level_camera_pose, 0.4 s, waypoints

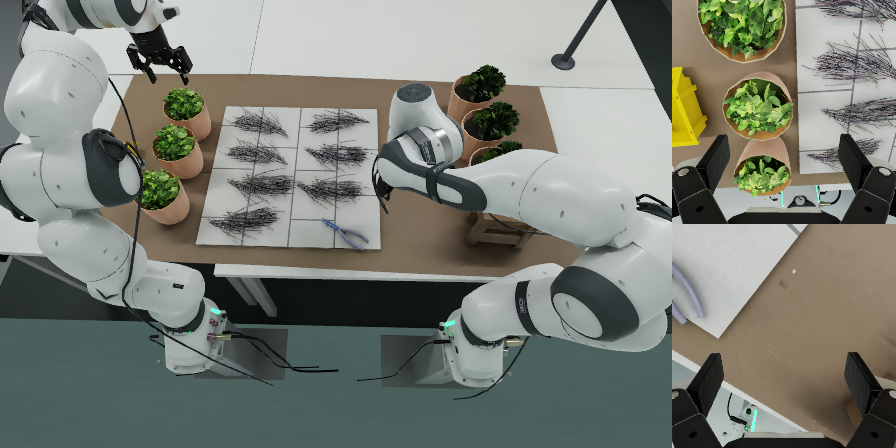R 168 878 551, 4 100 -4, 78 0 62, 88. L -454 726 801, 0 100 -6, 100 -1 -9, 87. Camera 1036, 0 89 45, 100 0 0
R542719388504600496578500562088 L387682450500600494600499491087

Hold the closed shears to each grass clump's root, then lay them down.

R515738368500600500558500581088
